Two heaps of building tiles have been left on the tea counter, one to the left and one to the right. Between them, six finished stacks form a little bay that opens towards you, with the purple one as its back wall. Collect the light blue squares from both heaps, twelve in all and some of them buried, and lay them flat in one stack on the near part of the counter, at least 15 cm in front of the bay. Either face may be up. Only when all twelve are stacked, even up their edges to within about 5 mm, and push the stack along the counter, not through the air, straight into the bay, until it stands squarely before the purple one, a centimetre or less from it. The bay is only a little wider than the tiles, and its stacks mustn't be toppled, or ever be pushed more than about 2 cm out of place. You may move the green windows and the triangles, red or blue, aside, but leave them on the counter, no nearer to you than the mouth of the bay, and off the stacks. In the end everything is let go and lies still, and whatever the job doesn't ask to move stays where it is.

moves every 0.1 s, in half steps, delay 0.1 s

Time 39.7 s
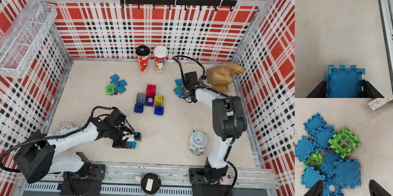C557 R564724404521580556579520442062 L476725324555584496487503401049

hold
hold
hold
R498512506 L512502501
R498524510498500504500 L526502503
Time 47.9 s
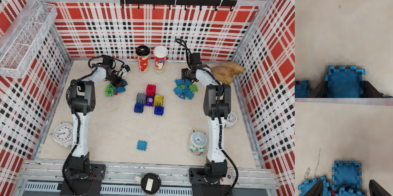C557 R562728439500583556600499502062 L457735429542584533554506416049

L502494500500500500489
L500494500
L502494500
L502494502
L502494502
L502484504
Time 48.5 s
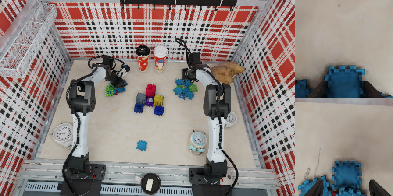C557 R562728439500583556600499502062 L457735428542585532554505416049

L502476504
L504450508504500500490
L505424512508498498490
L505374512514494495490
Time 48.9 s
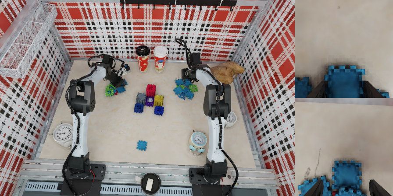C557 R562728439500583556600499502062 L457732428542585532555505416049

L502336510518488495490
L495364476516474491490
L488408447514462489490
L484478413505452488490
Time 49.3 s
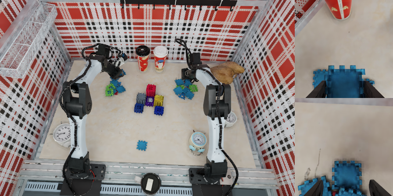C557 R562728439500583556600499502062 L456709427541580543561511422049

L484516419507448486490
L485526435511446485490
L482516447515446485490
L487516475516454489490
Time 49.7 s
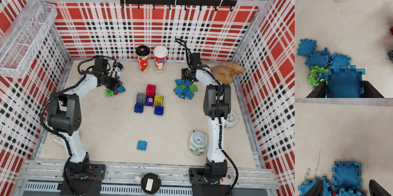C557 R562728439500583556600499502062 L453711407533580550578506438049

L490526492512464493490
L495524512508476496490
L497522516506486498490
L499512518506492498490
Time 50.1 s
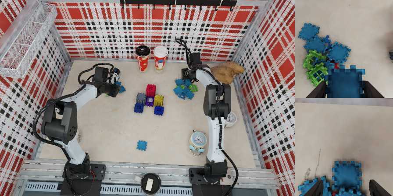C557 R562728439500583556600499502062 L451713402526578557588505452049

L503510516506496500490
L502514510
L502516508
L502516506
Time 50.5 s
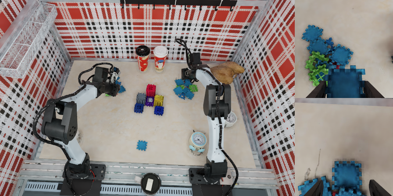C557 R562728439500583556600499502062 L451713403526576559589506454049

L502514506
L502514504
L500514500
L500510498
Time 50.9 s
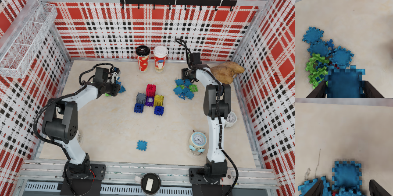C557 R562728439500583556600499502062 L452714404525576560589507455049

L500506498
hold
hold
hold
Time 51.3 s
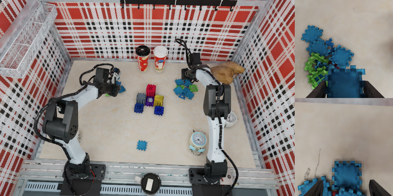C557 R562728439500583556600499502062 L452714404525576560589506455049

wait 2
R500508508 L504490490502504498490
R503520514504500500500 L505478484506508498490
R503530520 L511476467506518498490
R503544522 L518464457510526496490
R503552514 L527464443512538493490
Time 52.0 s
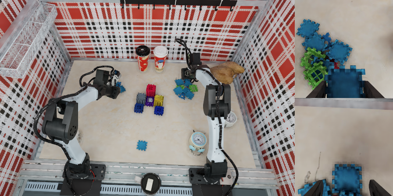C557 R562728440499582558600499502062 L452717401526578557588506452049

R504546510 L533472430510546494490
R504526508 L540486414506556494490
R504516506 L546494402506562494490
R504516504 L547498392504568494490
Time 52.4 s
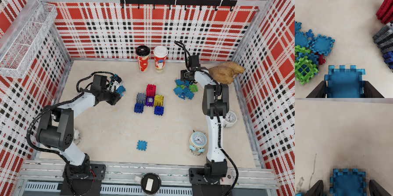C557 R562733442499582558600499502062 L455716390538576552577505436049

R504518500 L549502384502570494490
R504516500 L551502382500572494490
R504518500 L548504376500570494490
R504516500 L548502374500570492490
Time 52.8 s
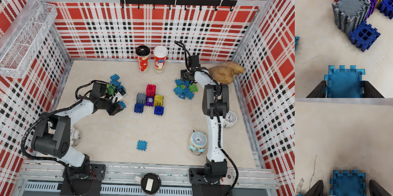C557 R562733442499581558600499502062 L461720374553577537554504416049

R504514500 L544502372500568492490
R502508500 L544500374500566490490
L542500372500564490490
L538500376498560490490
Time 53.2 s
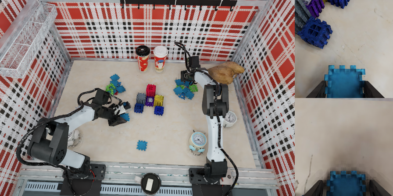C557 R563735442500582558600499502062 L468723354563576516522502402049

L535500382498556490490
R498500500500500500474 L529500395498546490490
R498500500500500500474 L526502403498540490490
R500498500502500500486 L524502415498528490490
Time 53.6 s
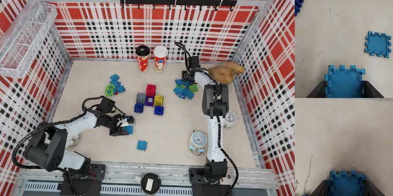C557 R563735442500582558600499502050 L472725340565576501500502400049

R500498500502500500489 L523502423498522492490
R498498500502500500489 L521500437500514492490
R498498498500500500489 L520498449500508490490
R500492506 L516496465500504492490
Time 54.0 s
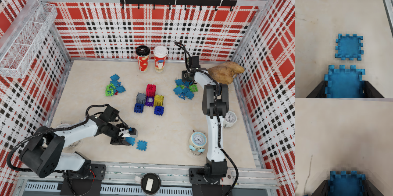C557 R563735442500582558600499502049 L475728328565575492487501401049

R501484514 L513496473500502494490
R501464520 L509492486
R503446522 L506492494
R503372512506502500490 L502490498
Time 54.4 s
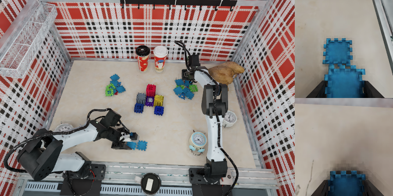C557 R563733444500581558600499502049 L476729324566574491485501401049

R502310502512502499490 L502490498
R496334458508506502490 L502492496
R490366416506508502490 L502492496
R487414382502510502490 L500492498
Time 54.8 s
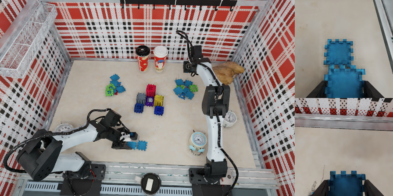C557 R563716444500580560600499502049 L477729324567574491486501401049

R481442383506514502490 L500494498
R475462399510514502490
R476468409512514501490 L500500496
R483484439510514502490
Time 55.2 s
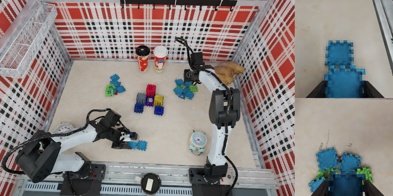C557 R560714422502584555600499499049 L477728324567573492486502401049

R492502460506514500490
R497494488508512502490
R500486498508510500490 L500500496
R498470508510508502490
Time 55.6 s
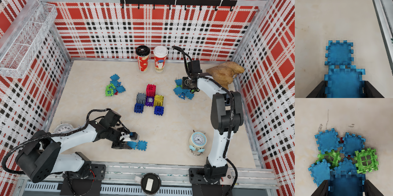C557 R559719413504585553600499495049 L477728324567573492486502401049

R498466510512506499490
R498466506510504500490
R498468506510504500490
R498470504508504500490
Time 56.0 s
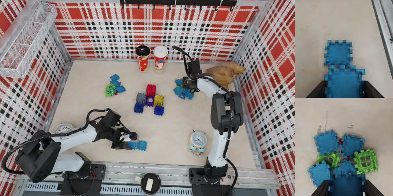C557 R559719414505584554600498494049 L477728324567573491486502401049

R498474504506502502490
R500480502
R500490502
R500496502
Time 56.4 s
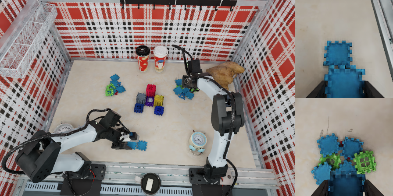C557 R559715414505583556600499493049 L477728324568573491486501401049

hold
hold
L512500501
L524500503
L556498509502498502490
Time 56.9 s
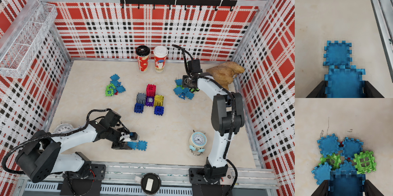C557 R559715414505582556600499493049 L477728323567573490485500401049

L585494520504496502490
L584502532510494500490
L566514543514490497490
R496488490502496500490 L538522538514490497490
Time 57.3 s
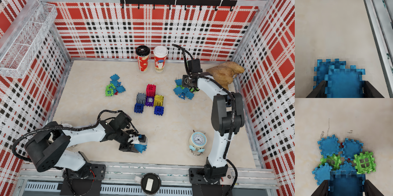C557 R558715415505582557600499493049 L487730320565575485481496402049

R491472484506492500490 L524522535512492497490
R483468469508484502490 L517512529512494495490
R474474455506476500490 L511506524512496497490
R461496444502466500490 L507502520510496498517
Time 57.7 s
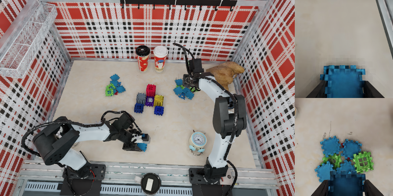C557 R558710413503580559600500495049 L490733323566574488484497401049

R451514438500458498490 L505504516510496500517
R440528423498450498490 L503504514508496500513
R434528413498444498490 L503506514508496502500
R428522409500438498490 L501490512506496502500
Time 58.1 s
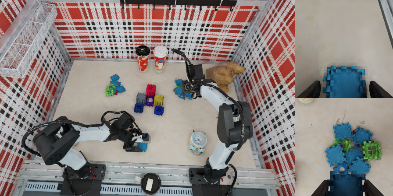C557 R552711402493581558599500512049 L490733324566574490485500401064

R426518409502436500490 L500474508
R428520409502436500490 L495452522
R428524405500436500490 L490432541
R428526403500436500490 L474428585502498500500
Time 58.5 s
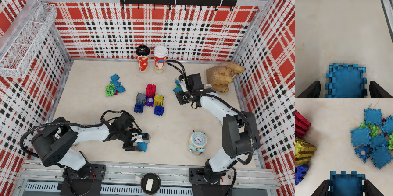C557 R543713387477582553592500540049 L490731326565575492487501401064

R427528399498436500490 L453436614500496500500
R429530397498438500490 L436452627496486508500
R431532395496440500490 L430468623491478514500
R435534391494440500490 L427476621489466517500
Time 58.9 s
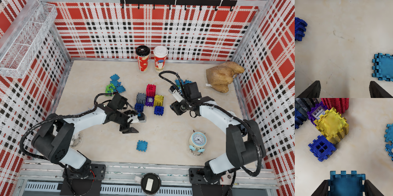C557 R532715373463582544577500564049 L483721348565576503499505400064

R437532389494442500490 L428480627489456519500
R439532387492444500490 L424486636489450523500
R441534385492446500490 L422492644489444525500
R443534384492448500490 L419504648489442525500
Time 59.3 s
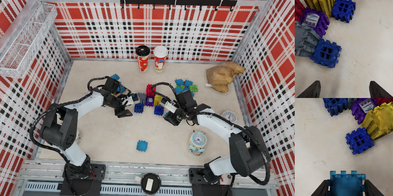C557 R522717359452582533556500583049 L473718372557581515522503402064

R447534382492448498490 L417514648489440525500
R449530388492452498490 L422524634489446523500
R453530394492456498490 L429528619491452518500
R462532404492464498490 L436530599493466514500
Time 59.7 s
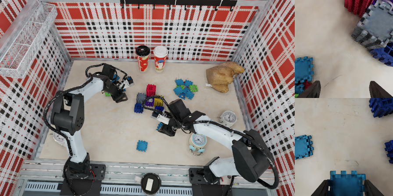C557 R512719343446582519534500594049 L463721396542586527548504412064

R468534413492470498490 L444530589494476510500
R473534425494478500490 L453524568494486506500
R473532433496484500490 L464518550496492504500
R477530441496490500490 L477508523496496504500
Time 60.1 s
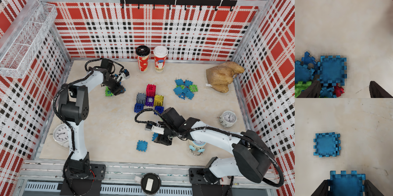C557 R506722331444583509519502598049 L455726411535589530558505419064

R480528451498494500490 L486502509
R486526465 L490498502
R491526472498500500490 L492496502
R497522484 L492498504
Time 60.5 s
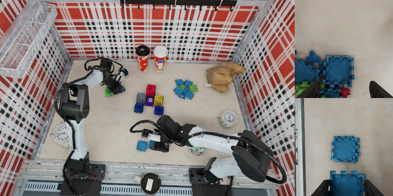C557 R501725323443582506513502599049 L454727412534589530559505419064

R502520490 L492496504
R506520492 L492498504
R508520490 L492502500
R510522490 L494504498
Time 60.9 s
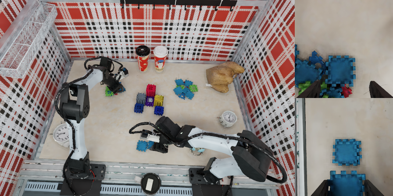C557 R500724323442581507514502599049 L453726413533589530559505420064

R510522490 L498504498
R508520492
R504512494
R502508498
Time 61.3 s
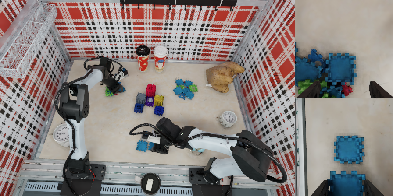C557 R501726322443582506514503599049 L453727413533590529559504419064

R502506498
R502504500
hold
hold
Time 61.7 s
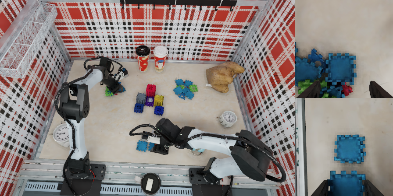C557 R501727322443582506514503599049 L453727413533590529559504419064

hold
R486500505 L504510510500498500500
R472500507 L509520518498498502500
R439496517504500500490 L511532524496498504500
R407482530508500504490 L511538524496496504500
R405488534510502508490 L507534512
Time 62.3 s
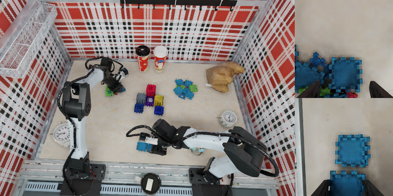C557 R498730321447584503513504599049 L453730416532590529559505420064

R425506531508504508490 L506526504
R459518522506504506490 L508512504
R475516515504502506490 L508506502
R481500513506502508490 L508508500
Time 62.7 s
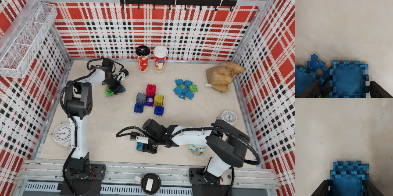C557 R488733325446584506514502599049 L453733417530591528560505420064

R488500509 L508508498
R494500504502500502517 L508508498
R496500502500500500517 L508508496
R498500500500500500512 L506508496
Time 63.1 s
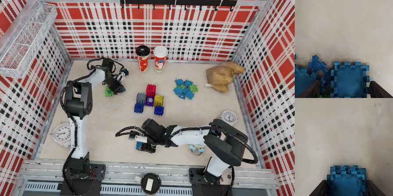C557 R487733326444582508514501599058 L453733417530591529560505420064

L504510496
L500508496
L498508496
L498506494
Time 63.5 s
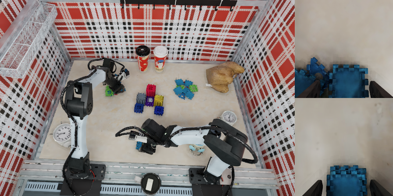C557 R487733326444583508514501599064 L454734417531591529561505421064

L498506494
R496480502 L498506494
R496462502502500502500 L498506494
R507444516 L498506494
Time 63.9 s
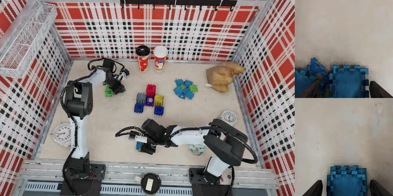C557 R487733326444583507514501599064 L454734417531590529561505421064

R517426527 L498504494
R547426562500504502500 L498504494498500502472
R574438591498506500500 L498504494498500502472
R597454608494522498500 L500506490496502500485
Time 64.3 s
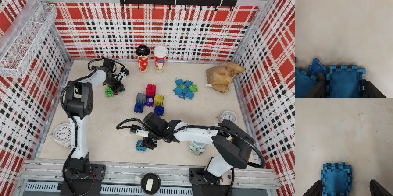C557 R490724333444582511519500598064 L454734418531590530561506421050

R603460605490536500500 L498506492496502500490
R599456604488552503500 L498506492496502500490
R593450610488564507500 L500506492496500500490
R591448618488574509500 L502496492
